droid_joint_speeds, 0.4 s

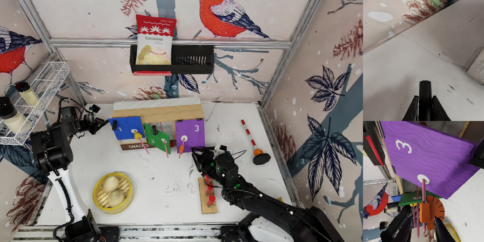R joints 34 60 19 29 -4 90, 284 -100 180, 76 60 -24, -21 -13 -97, 28. L joints 21 132 92 -13 48 48, 546 385 60, 64 -53 -56, -66 -75 -5, 16. Camera -116 -31 883, 63 -2 -77, -1 -100 2

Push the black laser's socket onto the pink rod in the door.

[0.00, 0.00, 0.00, 0.00, 0.00, 0.00, 0.69, -0.16, -0.54, -0.20, -0.22, -0.55, -0.16, 1.00]
